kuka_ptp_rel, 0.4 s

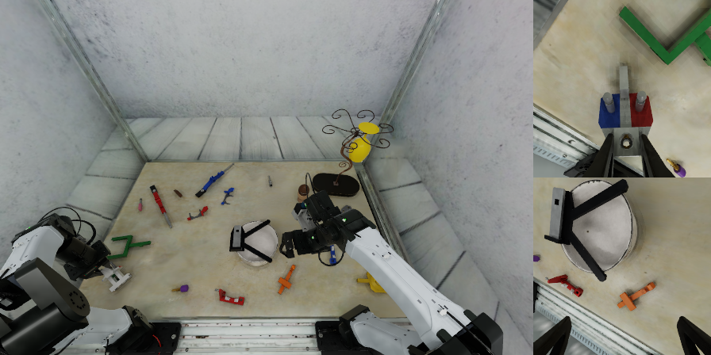R joints 25 69 59 -60 -18 14, 208 -148 164, 15 41 -90, 27 -89 -36, 98. L joints 44 84 58 -65 0 -7, 171 465 90, 0 -2 -100, 77 -64 1, 21. Camera -55 -55 792, 66 -1 -75, -1 -100 0

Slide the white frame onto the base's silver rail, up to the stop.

R: PTP_REL {A1 11.14, A2 -5.35, A3 -13.15, A4 21.87, A5 3.93, A6 -14.08}
R: GRIP(31.8)
L: PTP_REL {A1 -2.92, A2 0.79, A3 10.46, A4 -9.33, A5 2.51, A6 2.86}
L: GRIP(0.0)
